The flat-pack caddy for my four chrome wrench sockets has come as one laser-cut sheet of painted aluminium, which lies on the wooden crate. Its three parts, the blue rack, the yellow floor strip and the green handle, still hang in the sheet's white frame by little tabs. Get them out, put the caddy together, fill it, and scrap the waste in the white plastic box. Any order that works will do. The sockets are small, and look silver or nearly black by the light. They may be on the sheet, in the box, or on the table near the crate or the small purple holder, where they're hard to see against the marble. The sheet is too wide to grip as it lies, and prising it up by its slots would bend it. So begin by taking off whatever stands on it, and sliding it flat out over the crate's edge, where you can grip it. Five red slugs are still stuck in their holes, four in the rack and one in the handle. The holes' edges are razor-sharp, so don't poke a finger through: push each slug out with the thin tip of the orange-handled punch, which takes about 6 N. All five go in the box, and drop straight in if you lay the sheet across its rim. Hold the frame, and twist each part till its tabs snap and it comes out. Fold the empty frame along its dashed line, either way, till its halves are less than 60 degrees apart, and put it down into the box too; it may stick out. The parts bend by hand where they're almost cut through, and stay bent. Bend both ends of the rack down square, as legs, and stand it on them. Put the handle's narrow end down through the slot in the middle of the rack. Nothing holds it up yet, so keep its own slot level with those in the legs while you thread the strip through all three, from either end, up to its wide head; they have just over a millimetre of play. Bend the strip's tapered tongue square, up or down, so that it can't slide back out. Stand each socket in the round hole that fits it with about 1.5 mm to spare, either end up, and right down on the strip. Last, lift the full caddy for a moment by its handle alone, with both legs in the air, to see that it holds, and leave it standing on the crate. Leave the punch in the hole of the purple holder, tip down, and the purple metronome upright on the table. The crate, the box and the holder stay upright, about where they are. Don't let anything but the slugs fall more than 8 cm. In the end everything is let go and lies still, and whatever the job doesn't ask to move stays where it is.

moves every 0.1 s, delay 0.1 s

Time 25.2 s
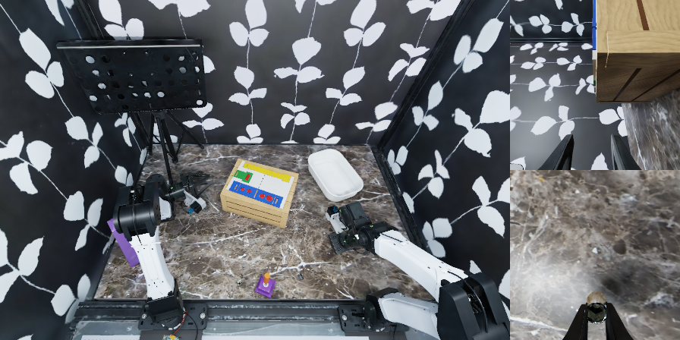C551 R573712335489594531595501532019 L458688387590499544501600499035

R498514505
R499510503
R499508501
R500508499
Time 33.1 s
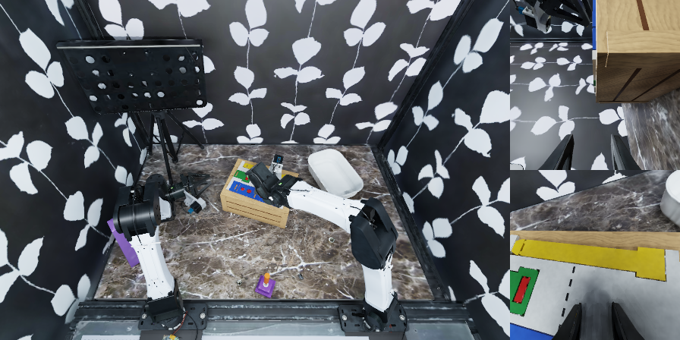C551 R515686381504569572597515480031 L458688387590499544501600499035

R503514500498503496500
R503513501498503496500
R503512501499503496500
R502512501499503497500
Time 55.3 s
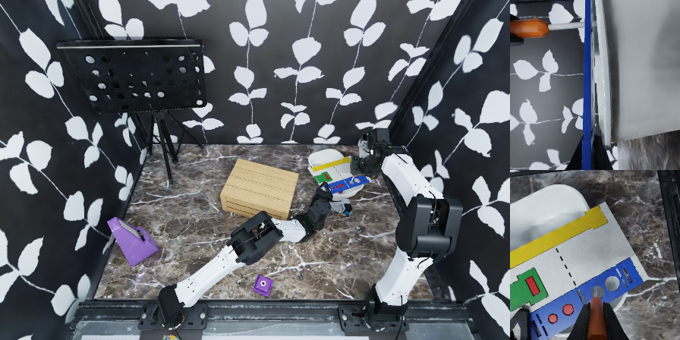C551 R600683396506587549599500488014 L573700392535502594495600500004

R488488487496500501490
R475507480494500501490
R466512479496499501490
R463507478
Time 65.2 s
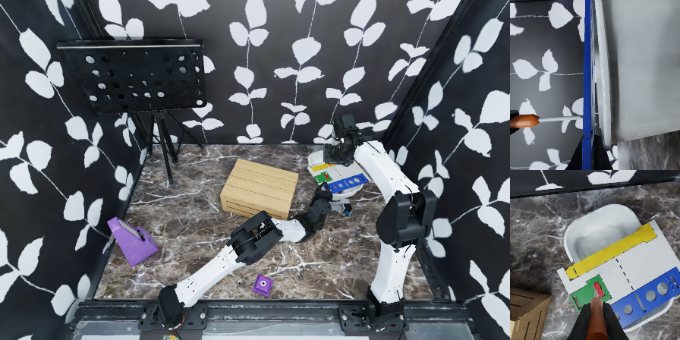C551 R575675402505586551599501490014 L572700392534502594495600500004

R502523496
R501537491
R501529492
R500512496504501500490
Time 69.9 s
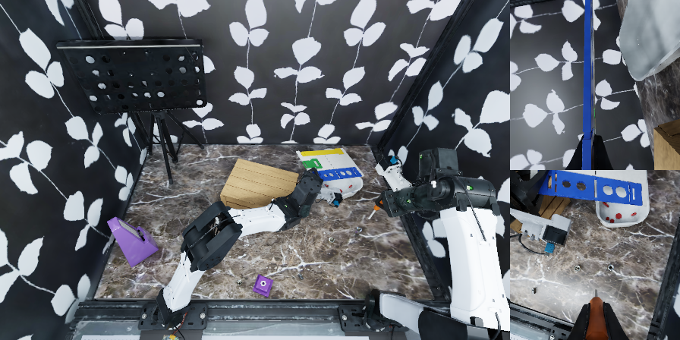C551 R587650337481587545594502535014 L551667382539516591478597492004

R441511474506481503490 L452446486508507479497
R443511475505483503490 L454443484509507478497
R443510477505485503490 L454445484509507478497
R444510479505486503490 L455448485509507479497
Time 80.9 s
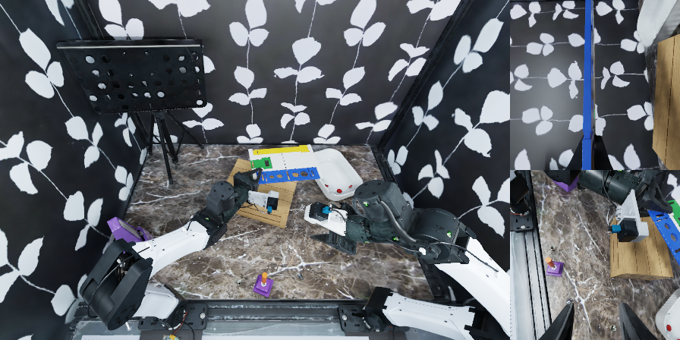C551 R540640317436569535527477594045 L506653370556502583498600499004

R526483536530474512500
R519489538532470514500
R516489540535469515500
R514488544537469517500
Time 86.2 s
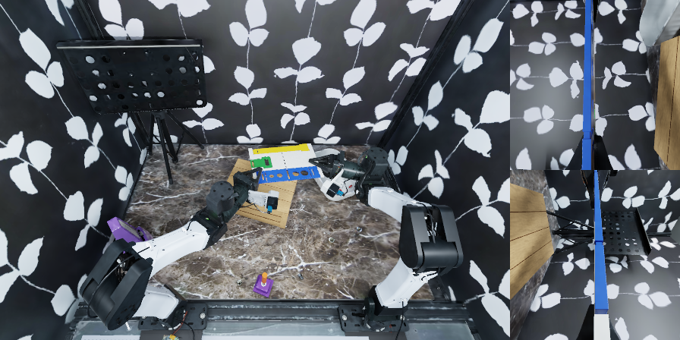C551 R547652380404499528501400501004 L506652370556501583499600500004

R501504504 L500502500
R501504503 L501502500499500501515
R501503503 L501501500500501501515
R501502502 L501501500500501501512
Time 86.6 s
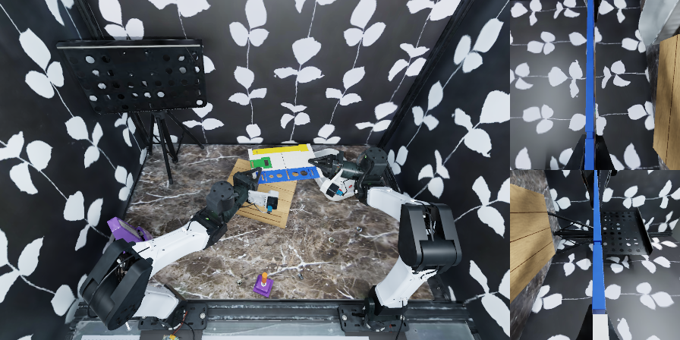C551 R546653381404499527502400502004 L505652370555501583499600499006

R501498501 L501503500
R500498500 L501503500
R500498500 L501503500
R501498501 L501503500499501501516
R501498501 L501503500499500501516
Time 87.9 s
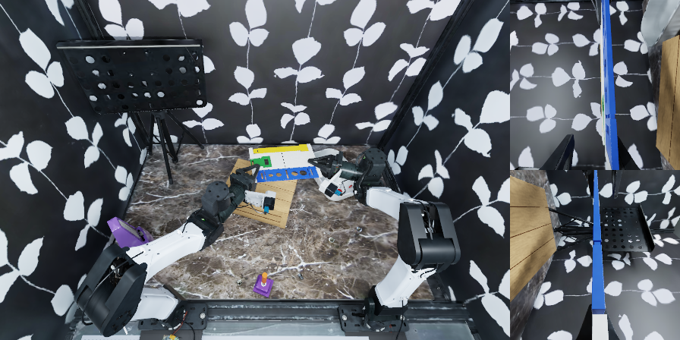C551 R547655382404499529501400502004 L502650368557500582500600500034

R500497499 L478510497489516495500
R500497499 L491513501484523493500
R500497499 L504520503479531492500
R500497500 L509518503477534490500
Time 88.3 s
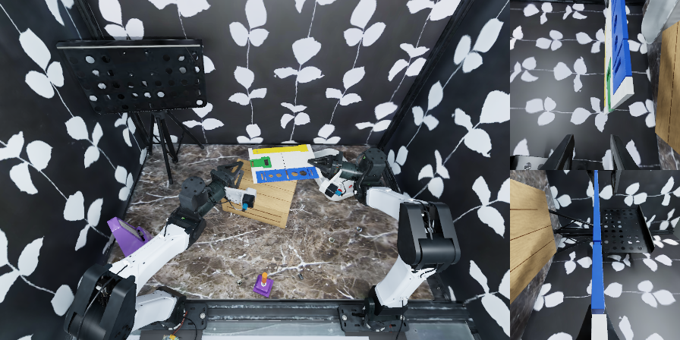C551 R546655382404499529501400502004 L491648370564501577505600495034

R500497500 L509517501477536489500
R500497500 L508517498476536489500
R500497500 L507516498476536489500
R500497500 L506514497476536489500
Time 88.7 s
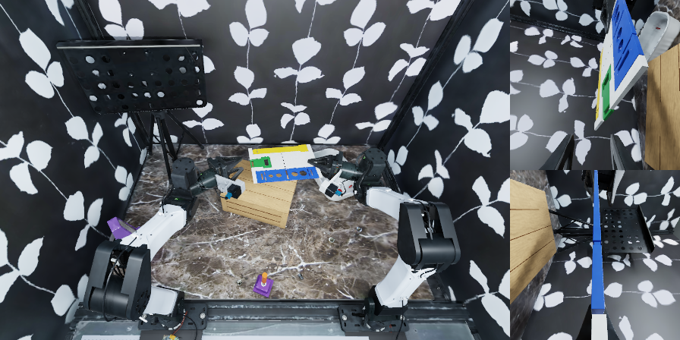C551 R546655382404499529501400502004 L491649374582504557510597479034

R500497500 L504514497476536489500
R500497500 L501513497476535489500
R500497500 L500511494481526492500
R500498500 L500509492487516496500
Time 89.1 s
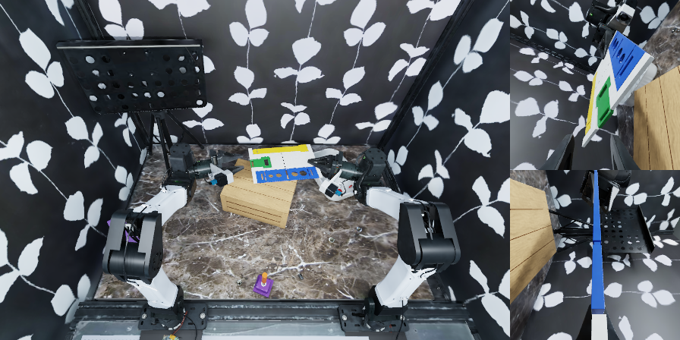C551 R546654382404499529501400502004 L491651377597501525511589455034

L501507490492509498500
L500507495494505499500
L500508499494503499500
L500510500494501500500
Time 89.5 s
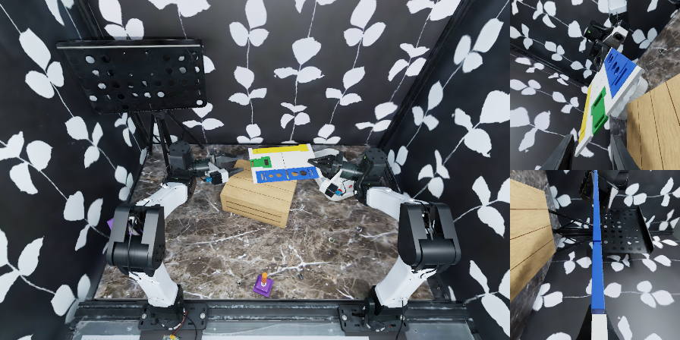C551 R546654381404499528501400502004 L492651375599499515508586450034

L499510502495500500500
L499510503496500500500
L499509502496500500500
L499506501
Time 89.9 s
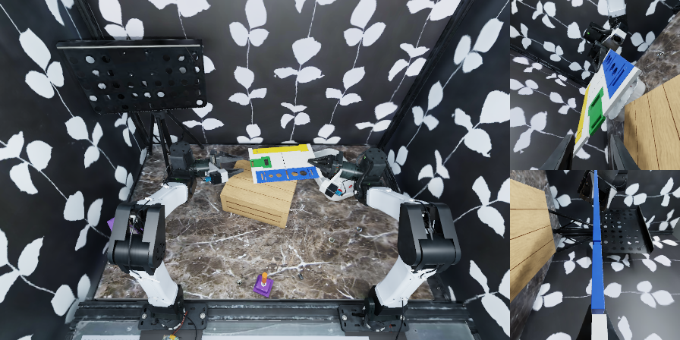C551 R546654381404499528501400502004 L492652375599499513508585448034

L499502500
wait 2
L505501501510500502500
L509502502521500504500
L513502504530500505506
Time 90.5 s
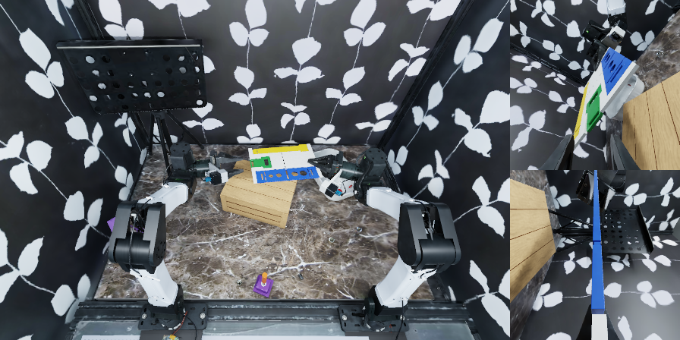C551 R546654381404499528501400502004 L492653375599500513507586450034

L515501506535500506506
L518500508537499506506
L519498509539499506500
L523498509529499504496
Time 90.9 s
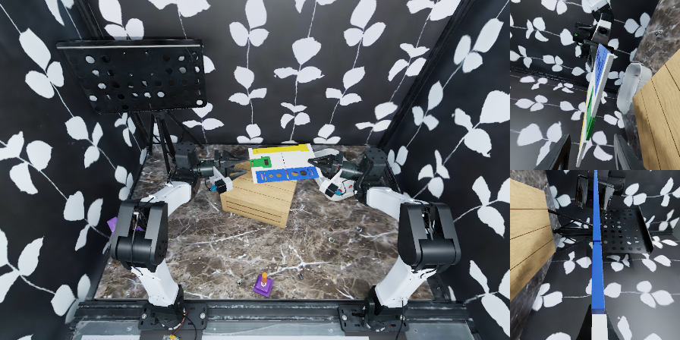C551 R546654381404499528501400501004 L495654376599501512502597478041

L528498509519499503494
L522498508511498502489
L514496507507498501492
L505496506505498501483
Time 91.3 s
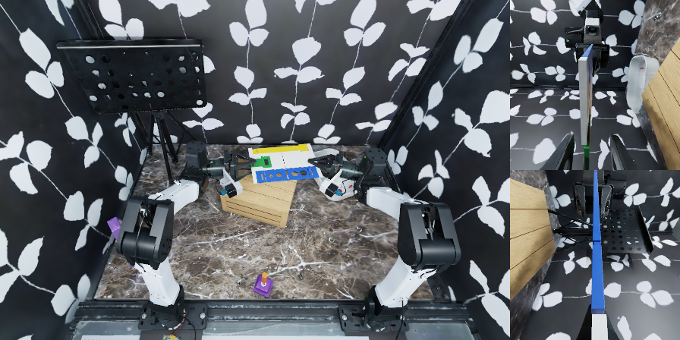C551 R546654381404499528501400501004 L502655377599501511499600495032

L502496506504498500486
L503496505503499500477
L503496504502499500483
L502497503
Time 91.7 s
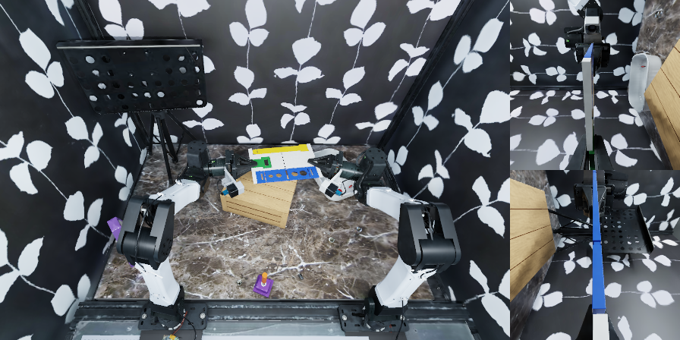C551 R546654382404499529501400502004 L503654378599501512499600498004

L501500502
L500500502496499500500
L501500502491499499500
L500500502486499498498
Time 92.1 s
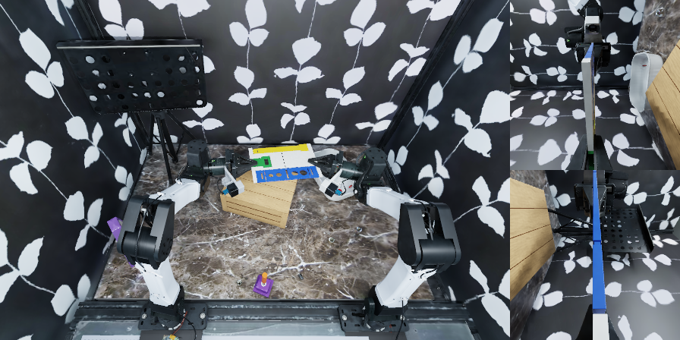C551 R546654382404499529502400502004 L503654378599501512499600498003

L500500502481498498498
L500501502477498497498
L500501502473498497498
R500500499503500499496 L500501502471498497498
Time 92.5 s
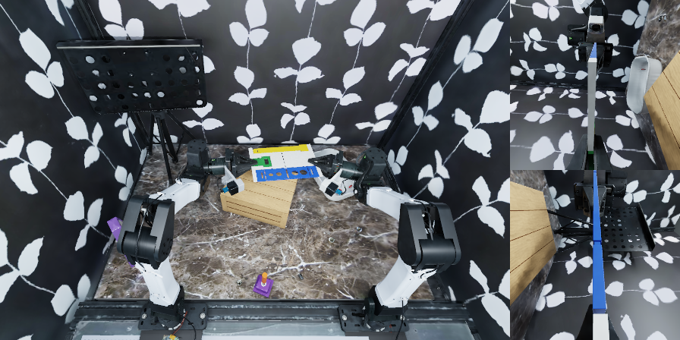C551 R546654382404499529502400503004 L503654378599501513501599487003

L500500500474499497498
L500498498476500496498
L500498498477500496498
R500501499497500500496 L500498498483501497498
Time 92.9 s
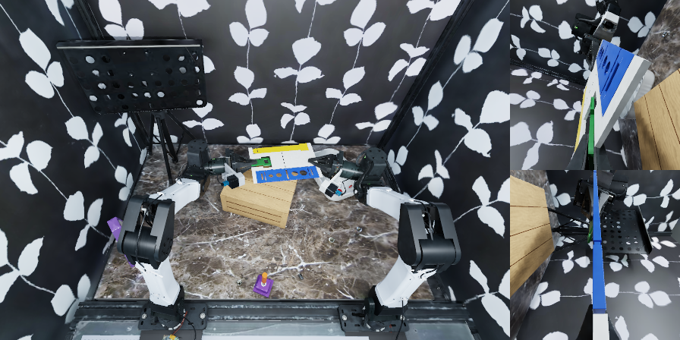C551 R546654382404499529501400499004 L503655379599502515504593463003

R500501499497500500496 L500498498490501498498
L499508498495501499498
L499519497
L495528496
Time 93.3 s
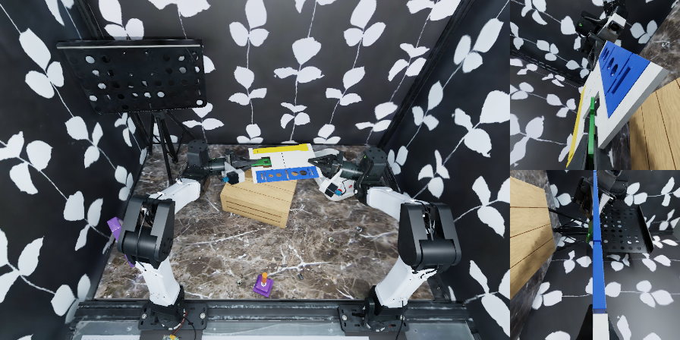C551 R547654382404499529501400501004 L503655379599502515505588454003

L491535494
L492524494
L493509495
L496499494503502498498
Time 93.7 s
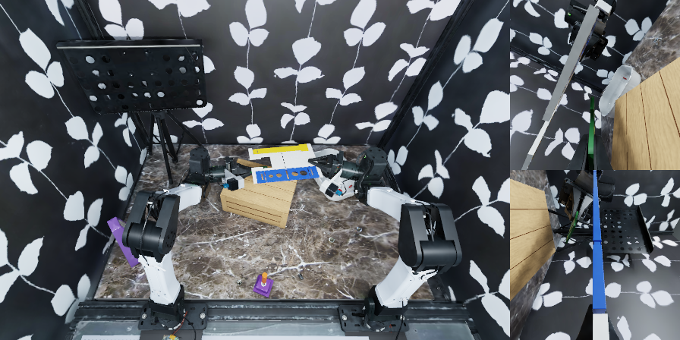C551 R546654381404500529501400501004 L502665379599503516505587450003

L497497493502503499498
L497499492
L497501492
L498501493
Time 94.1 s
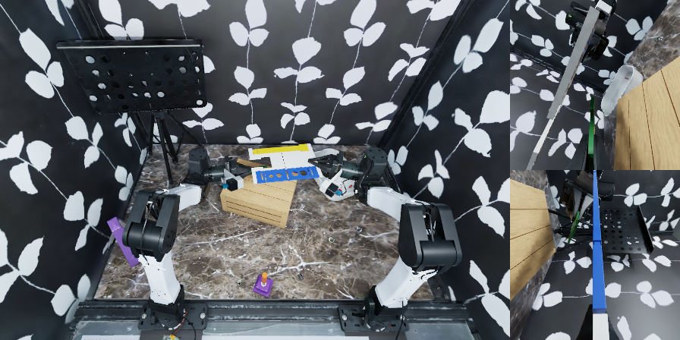C551 R546654381404500529501400501004 L501665379599502515506588452003

L499499495
L499497497
L499496498
L500497499
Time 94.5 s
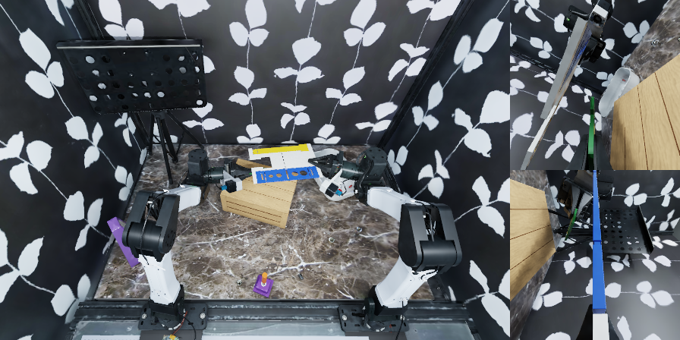C551 R546654381404500529501400501004 L501665378599502513505587451003

L500497500
L500496500
L500497500
L500497500
L500497500
L500497500
hold
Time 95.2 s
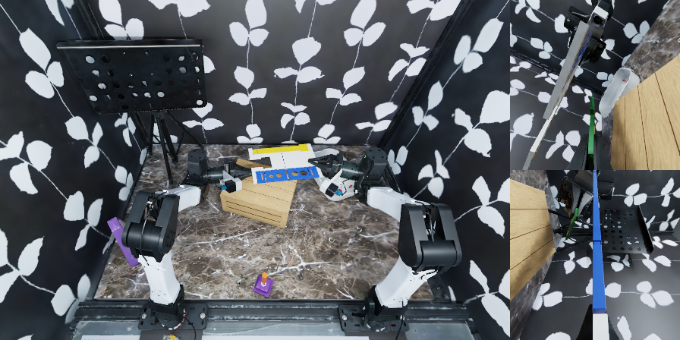C551 R546654381404500529501400501004 L501665378599502513505587452003

hold
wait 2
R498494501499509500497 L507509496501491505498
R495487501499519500496 L513517491503482510498
R495480500499527500497 L518524487504475515498
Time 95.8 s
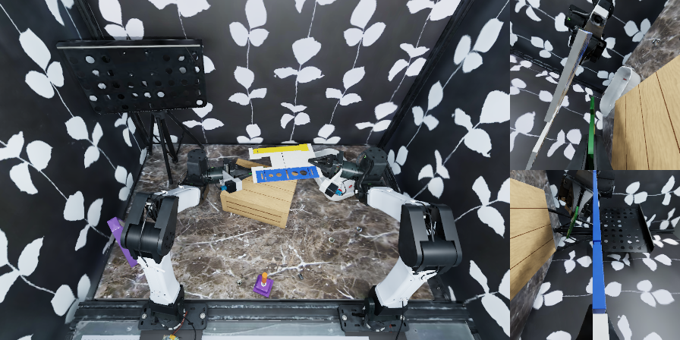C551 R546653382405500532501400503004 L501665377598503518506588452003

R494476500501531499497 L522528488505472518498
R497477504501533499496 L521530493505469520498
R502482509499536498496 L518531496504466521498
R506493512499528498496 L517526496504465522498
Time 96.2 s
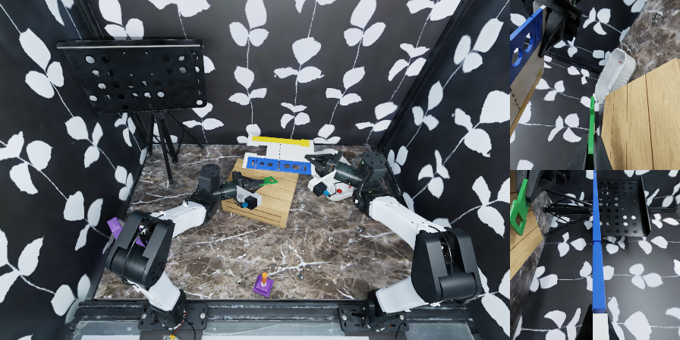C551 R542645379416500554501400502004 L510670369591517539502590457003

R510499512500519498496 L516521495505464522498
R511504510501512498497 L514517494506463522498
R509502507502508498497 L512517493505462522498
R506498504504504499497 L510516493505461523498
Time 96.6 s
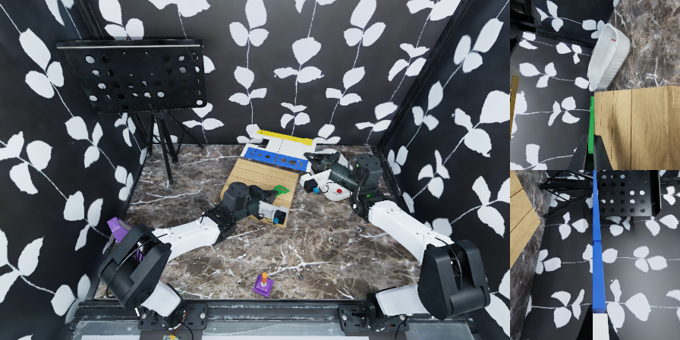C551 R542644380426504567500400506004 L520674362575528559496592461003

R504494502505502499497 L510509495506460522498
R502492500505501500496 L508513506506464517498
R501492500505501500497 L502525512505469514498
R501492499505500501497 L493532515503478510498
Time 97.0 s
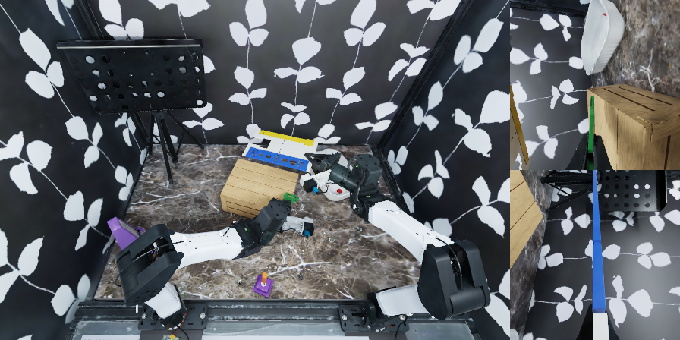C551 R543646381428506569499400507004 L530677355546538580487592464003

R501492499504500501497 L491529513502485507498
R500493499 L495513508503492502498
R500495499 L498508505502495501498
R500497499 L500507503501497501514
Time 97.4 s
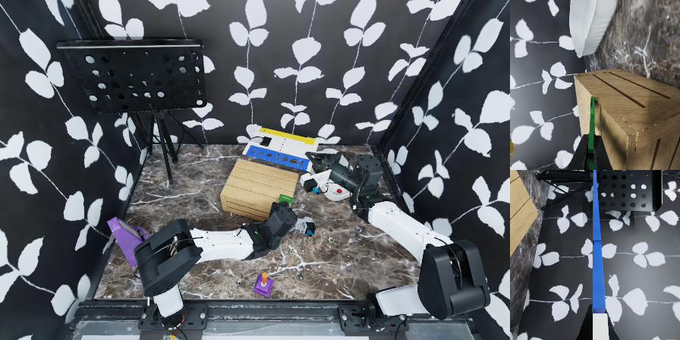C551 R543645381429503570499400503004 L528684358532539586486592464003

R500498499 L501508503501498501513
L502508502501498501510
L502508502
L502506502
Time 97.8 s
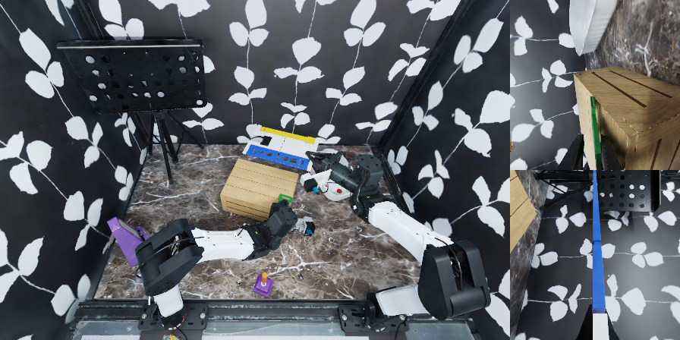C551 R543644381429502570499400503004 L527685358531539587486592464015

L501501501
L501498501
L502498500
L499497495
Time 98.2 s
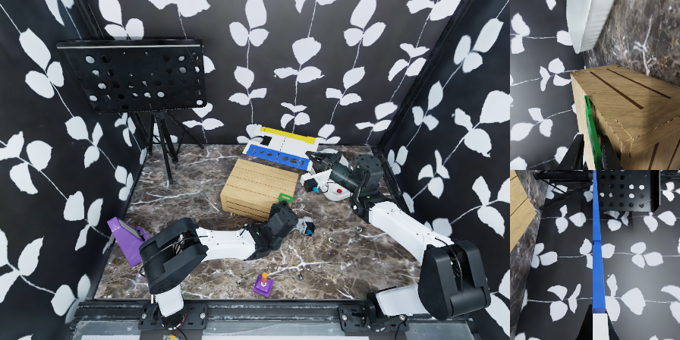C551 R543644381429502570499400503004 L527686359529539587486592464015

L497495490
L493491480
L489487470
L482470475500503494500
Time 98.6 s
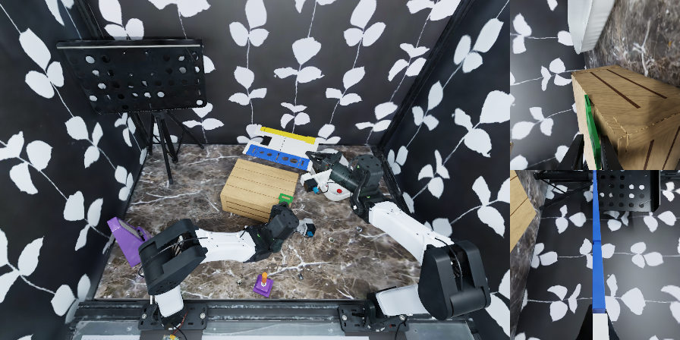C551 R543644381429502570499400503004 L527685356530538588486592465015

L476455486500506487500
L472448500500510480508
L472447509499513475508
L476451511499517473510
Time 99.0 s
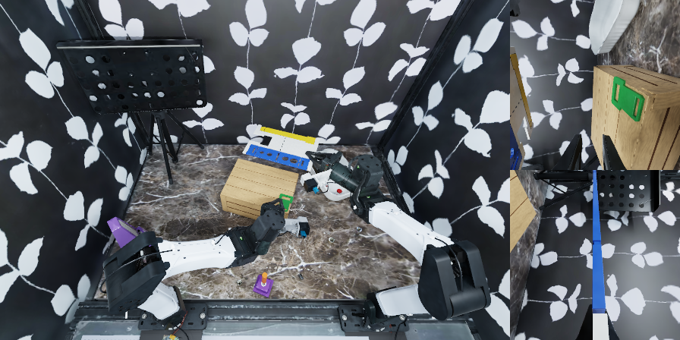C551 R543644381429502570499400503004 L520671353538531587499594467020

L483451508500521471506
L486449505501523470509
L488445503502525468506
L505454509502523474500
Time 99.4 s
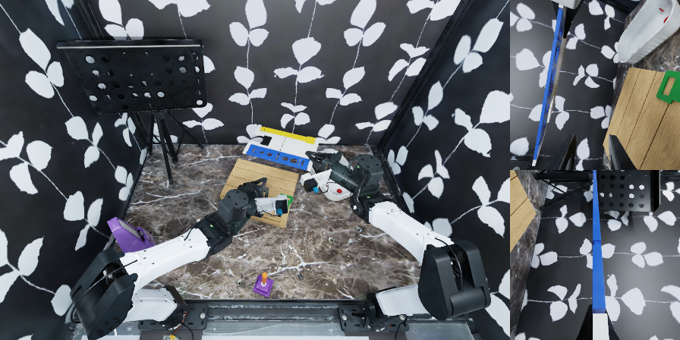C551 R543644381429502570500400503004 L509655361553516583524591467032

L521464515501520479500
L526477508501516487500
L519482502501511492500
L507484495502507495500
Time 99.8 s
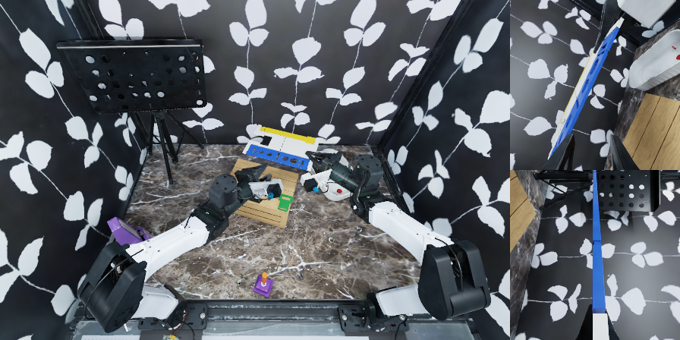C551 R543644381429502570500400503004 L512649367565506575535586463033

L503484496503505497500
L502486497503504497500
L501487497503503498500
L501488498502502498500
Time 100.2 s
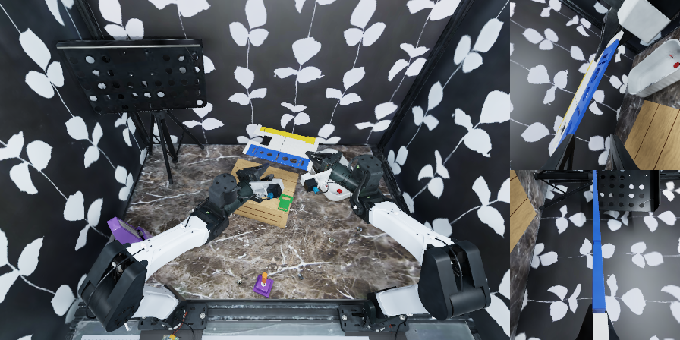C551 R543644381429502570500400503004 L514647366569503572536585461033

L500492498
L499494498
L499498499
L499499499
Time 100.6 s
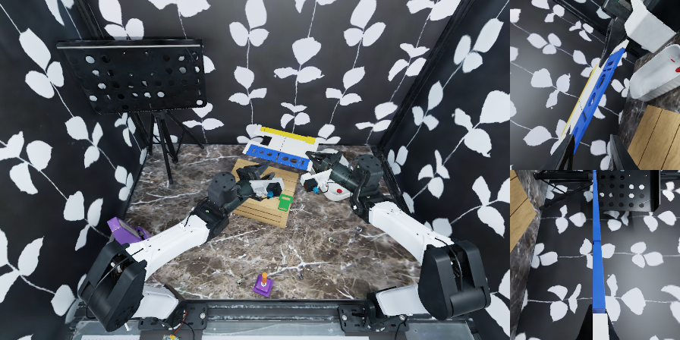C551 R543644381429502570500400503004 L514645366570501571537585462033

hold
hold
hold
hold
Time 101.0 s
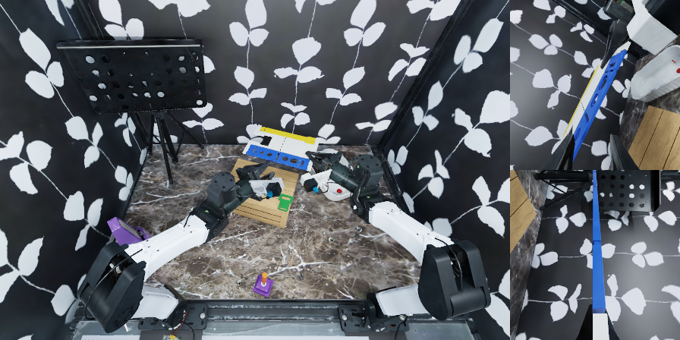C551 R543644381429502570500400503004 L514644366570501571537585462033

hold
L499502500
L501502504507500508500
L504501509514500515500
L506501513520500521507
L508503516523500525507
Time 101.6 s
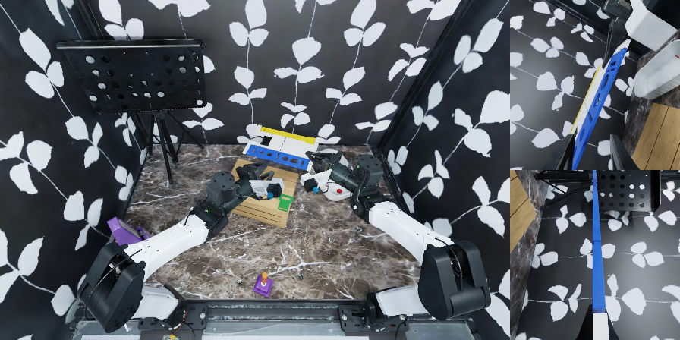C551 R543644381429502570500400503004 L514643367570500571532589469035

L510508517524500527506
L511508518525501527500
L515507519518501520496
L519504521512501513495
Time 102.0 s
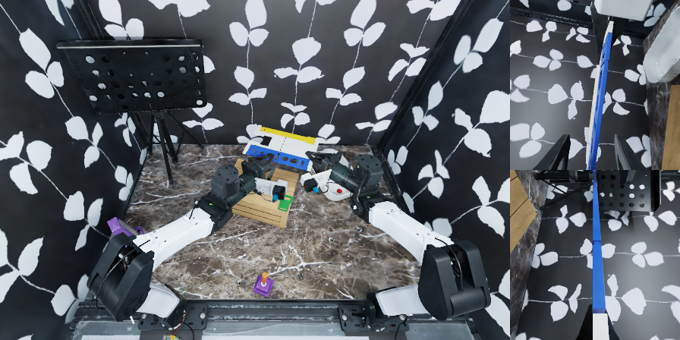C551 R543644381429502570500400503004 L515643371570501571513598487041

L515503515507501507489
L511504509504501504492
L506505502503501503483
L505505501502501502486
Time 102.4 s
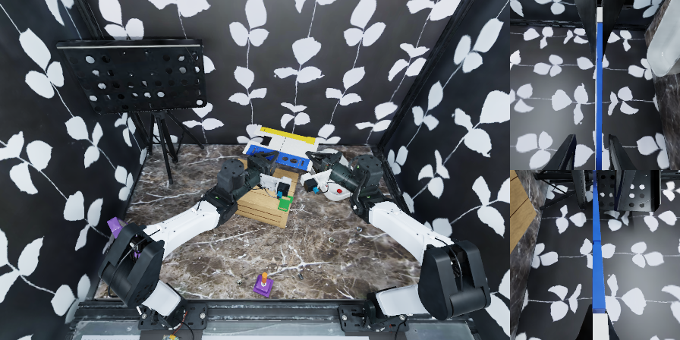C551 R543644381429502570500400503004 L519643376570501571503600496027

L506505502501501502477
L506506502501501501483
L505503501
L505502501
